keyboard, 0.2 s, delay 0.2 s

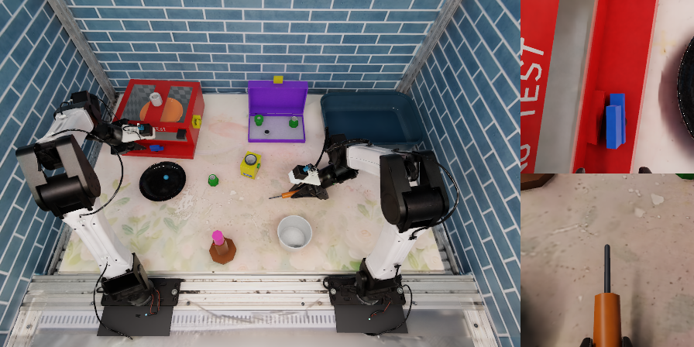R 113 775 394, -79 59 -16, -20 -1 98, 15. L -381 744 559, 43 83 35, 10 34 -93, 31. Camera 833, 1 86 51, 100 -1 0

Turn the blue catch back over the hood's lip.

R> x15 L> x1
